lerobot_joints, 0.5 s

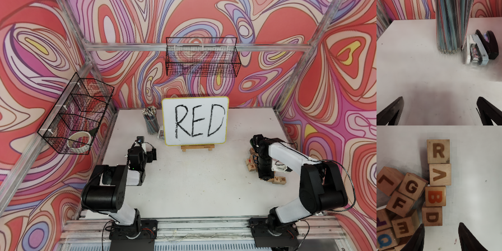R joints 9 89 53 -62 16 108, 221 -318 58, -8 -29 -95, -98 17 3, 45. L joints -3 91 21 43 -5 1, 380 306 64, 89 7 -46, 5 -100 -5, 94. Camera -133 72 882, 64 -1 -77, -2 -100 0
{"right_j1.pos": 9.1, "right_j2.pos": 88.8, "right_j3.pos": 52.8, "right_j4.pos": -61.7, "right_j5.pos": 15.5, "right_j6.pos": 108.4, "right_grip.pos": 48, "left_j1.pos": -3.4, "left_j2.pos": 91.0, "left_j3.pos": 20.5, "left_j4.pos": 42.8, "left_j5.pos": -4.9, "left_j6.pos": 0.8, "left_grip.pos": 100}

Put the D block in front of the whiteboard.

{"right_j1.pos": 7.7, "right_j2.pos": 87.0, "right_j3.pos": 52.6, "right_j4.pos": -61.0, "right_j5.pos": 13.4, "right_j6.pos": 105.3, "right_grip.pos": 49, "left_j1.pos": -3.4, "left_j2.pos": 91.0, "left_j3.pos": 20.5, "left_j4.pos": 42.8, "left_j5.pos": -4.9, "left_j6.pos": 0.8, "left_grip.pos": 100}
